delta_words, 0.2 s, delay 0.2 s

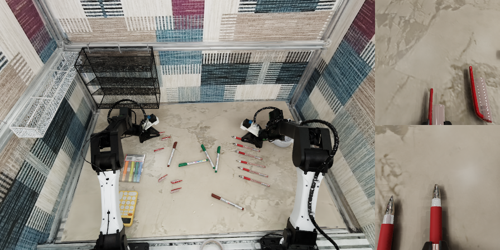R 277 867 605, -70 67 26, 35 0 94, 8. L -173 867 644, 79 57 22, 28 -1 -96, 13. Camera 880, -1 78 63, 100 1 0

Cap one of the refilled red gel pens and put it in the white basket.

R right 1 up 12 tipright 1 open 25 L up 12 near 1 tipaway 0 open 19
